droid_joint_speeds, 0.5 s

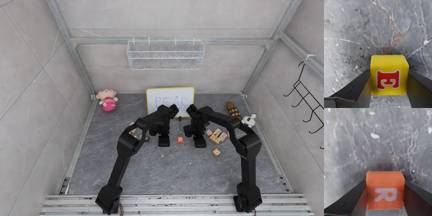R joints 26 121 86 -57 0 -64, 341 -140 20, -3 -2 -100, 100 0 -3, 25. L joints -35 130 102 -64 0 -125, 347 58 21, -4 2 -100, 100 -1 -4, 25. Camera -125 79 864, 64 -1 -76, -1 -100 1

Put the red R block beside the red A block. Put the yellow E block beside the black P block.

[0.01, 0.01, -0.01, 0.02, 0.00, -0.01, 1.00, 0.00, 0.01, -0.01, 0.01, 0.00, -0.01, 1.00]
